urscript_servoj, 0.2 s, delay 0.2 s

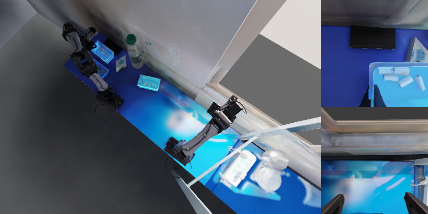R joints -13 77 99 -85 -5 -12, 275 -354 302, 46 0 -89, 1 -100 1, 92. L joints 67 100 83 -69 29 65, 204 586 135, 46 -13 -88, -3 -99 14, 3. Camera -108 -222 1348, 19 14 -97, 60 -80 0
servoj([-0.2301, 1.3369, 1.7345, -1.4813, -0.0924, -0.2147]) # right
rq_move(0) # right
servoj([1.1641, 1.7434, 1.4534, -1.1994, 0.5077, 1.1382]) # left
rq_move(246) # left

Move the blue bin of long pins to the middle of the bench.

servoj([1.0879, 1.3003, 1.0524, -1.1929, 0.5070, 1.1106]) # left
rq_move(255) # left
